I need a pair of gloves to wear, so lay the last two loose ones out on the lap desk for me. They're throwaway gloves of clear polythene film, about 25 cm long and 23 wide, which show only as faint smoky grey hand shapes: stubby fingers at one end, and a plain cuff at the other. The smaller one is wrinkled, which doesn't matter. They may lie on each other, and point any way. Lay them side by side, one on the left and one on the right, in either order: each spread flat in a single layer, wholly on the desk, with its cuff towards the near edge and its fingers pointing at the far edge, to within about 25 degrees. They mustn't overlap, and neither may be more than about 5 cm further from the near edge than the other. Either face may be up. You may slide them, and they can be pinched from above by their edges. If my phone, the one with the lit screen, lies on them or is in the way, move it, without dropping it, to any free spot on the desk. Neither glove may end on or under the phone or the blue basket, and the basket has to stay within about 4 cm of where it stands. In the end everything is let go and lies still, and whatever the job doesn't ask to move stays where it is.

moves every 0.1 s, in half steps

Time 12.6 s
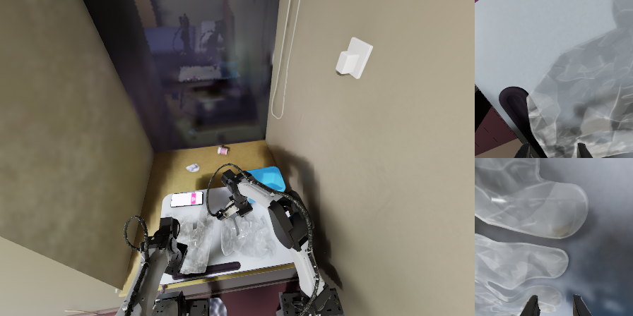C547 R504704354501600500451501587031 L446702302499600508529492595040

R546274492522576507514 L489342530524586509520
R585260480526610511523 L484328543523598515527
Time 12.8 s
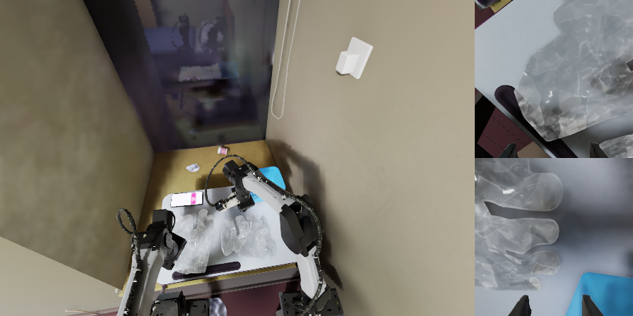C547 R507687354498600507468493594045 L445687308499598519547484587059

R609266475527628515516 L480328547523602521517
R644298464525640521524 L480336555521602527525
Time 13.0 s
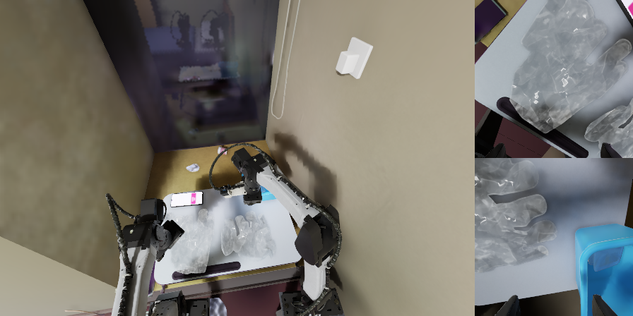C547 R515668353495598517499483599060 L443671313498596529567480572075

R662322461523646527516 L479342565519602531517
R682352456522650537526 L479356573520600535514
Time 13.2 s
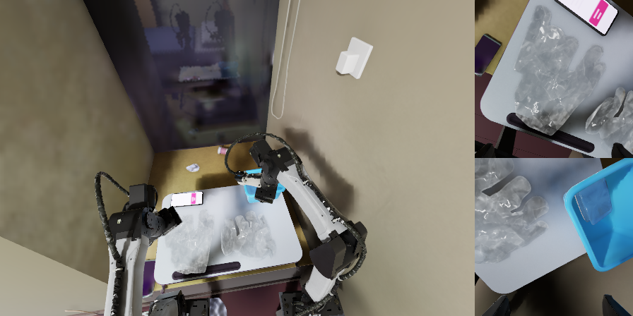C547 R529654350496597524536479591076 L440657320497593536583482553088

R690370456526650545518 L479366577522598537505
R686404458528644553513 L483400561520584535500
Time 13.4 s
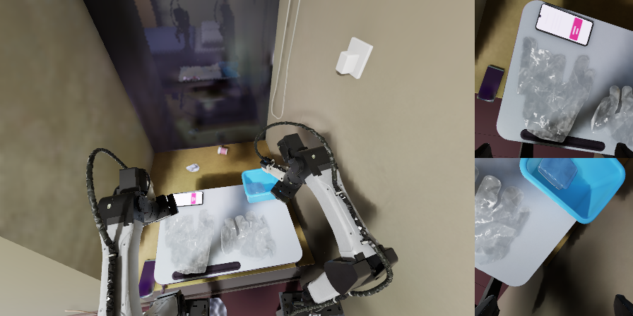C547 R547643347498594534571478566090 L438646327498591542594488532092

R674438460527634557500 L488422550519572533500
R625472472522604555500 L495462526511548523500
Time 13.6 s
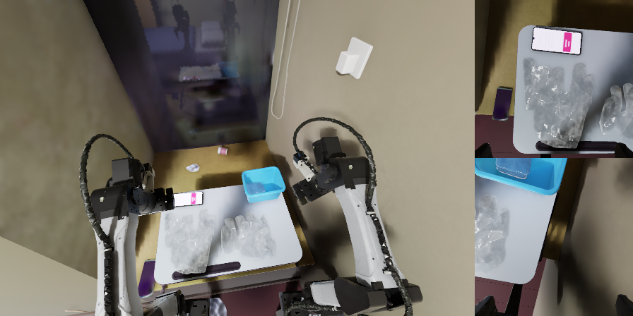C547 R564639341501592539593485534093 L437640331498588547599494516092

R582486494524578549500 L495484512505530512500
R531490515521542533500 L498496504504516506500
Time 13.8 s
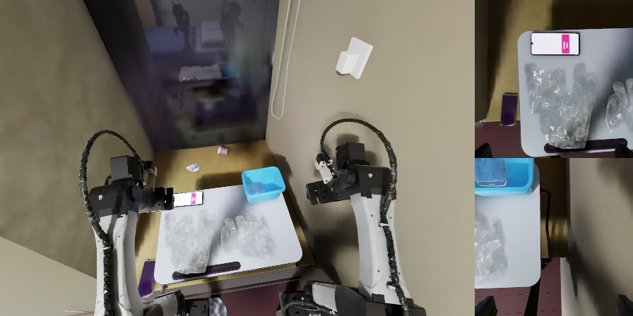C547 R572640338500591542599494513093 L437640332499588547600497509092

R503486524517518521500 L496496504504510502500
R489480528518504511500 L498496506504506502500
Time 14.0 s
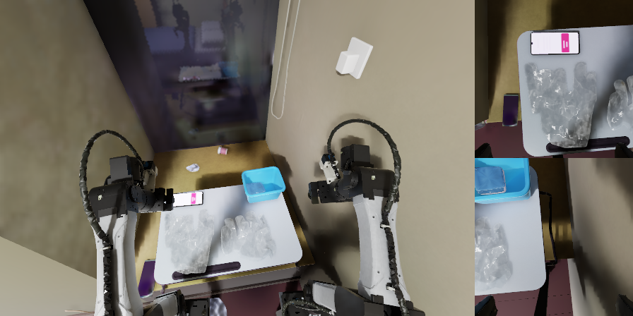C547 R572640339499590543600498508093 L437640331499588547600497507092

R489480524516500507500 L498496506
R491482522514498505500 L498496506
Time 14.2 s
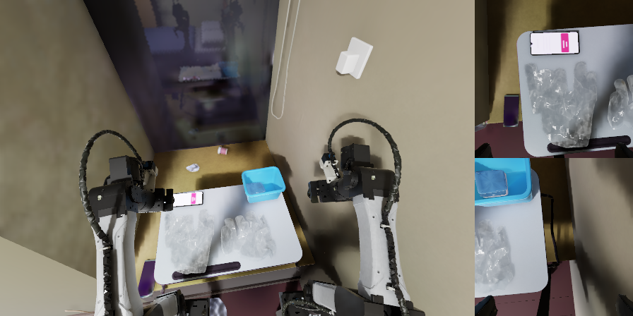C547 R572640339498590544600499507093 L437640331499588547600498506092

R493484518512498505500 L498496506
R495486516510498502500 L498496506
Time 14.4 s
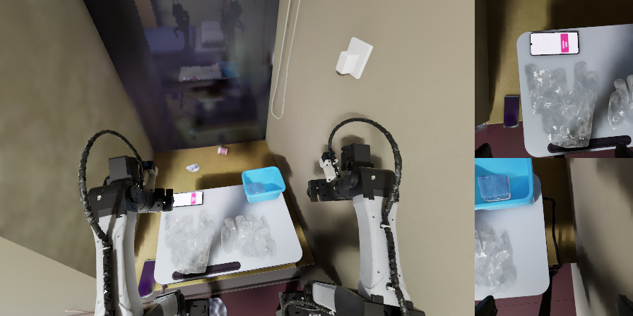C547 R571639340496589546600500508093 L437640332499588547600498506092

R496488510508498502500 L498496506
R498490506 L498498504
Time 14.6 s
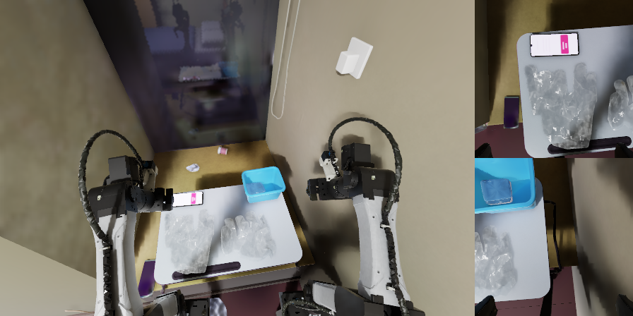C547 R571639341496588547600501508093 L437639332499588548600498505092

R500492502
R500494500
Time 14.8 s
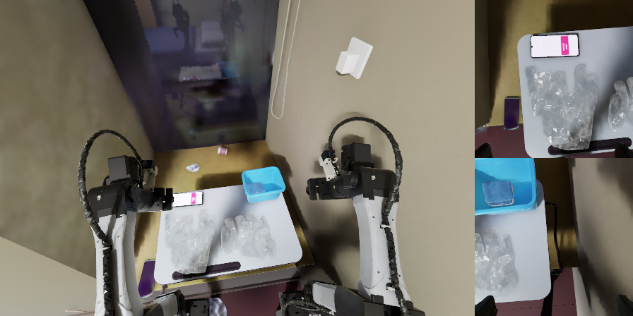C547 R571639341495588548600501508093 L437639332499587548600498506092

R500494498
R502496498
R502496498
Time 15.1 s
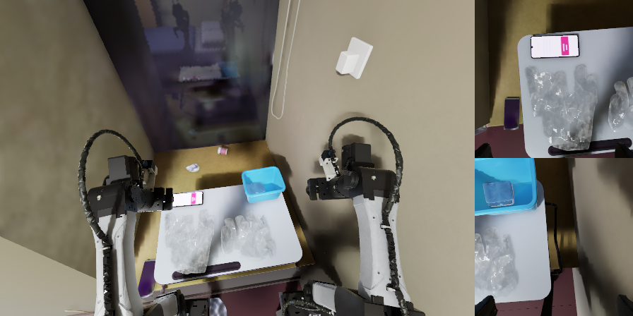C547 R571638341495588548600501508093 L437639332499587549600498506092

hold
hold
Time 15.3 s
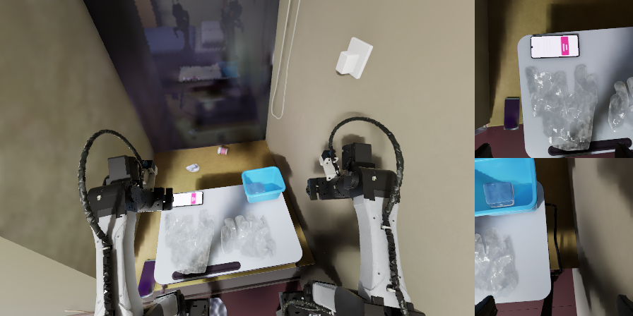C547 R571638341495587549600501508093 L437639332499587549600498506092

hold
hold
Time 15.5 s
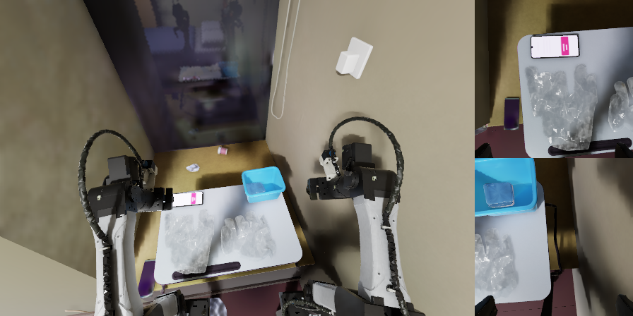C547 R571638341495587549600501508093 L437639332499587549600498506092

hold
hold
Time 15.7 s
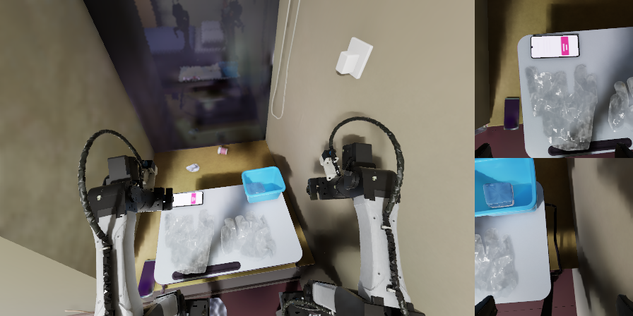C547 R571638341495587549600501508093 L437639332499587549600498506092

hold
hold
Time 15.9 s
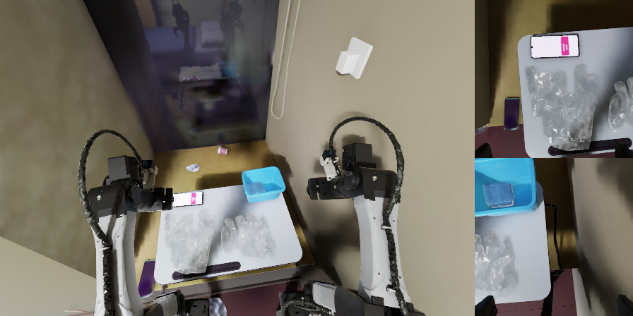C547 R571638341495587549600501508093 L437639332499587549600498506092

hold
hold
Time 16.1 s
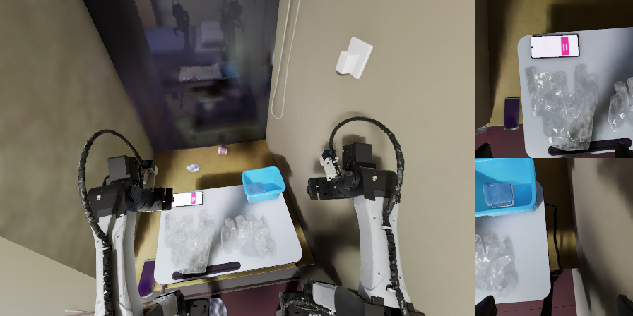C547 R571638341495587549600501508093 L437639332499587549600498506092

hold
hold
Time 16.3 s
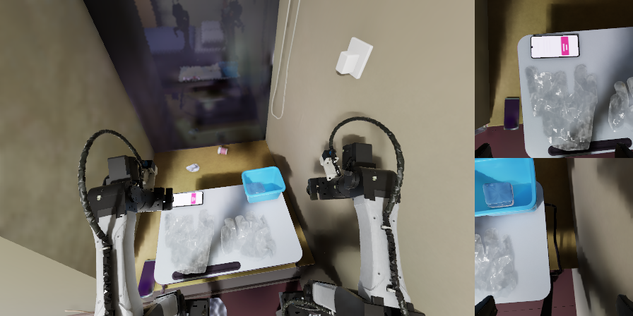C547 R571638341495587549600501508093 L437639332499587549600498506092

hold
hold
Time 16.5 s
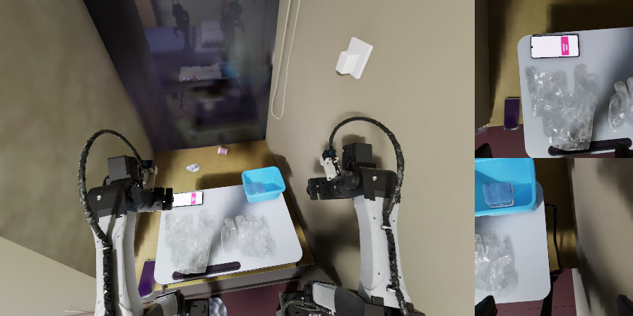C547 R571638341495587549600501508093 L437639332499587549600498506092

done
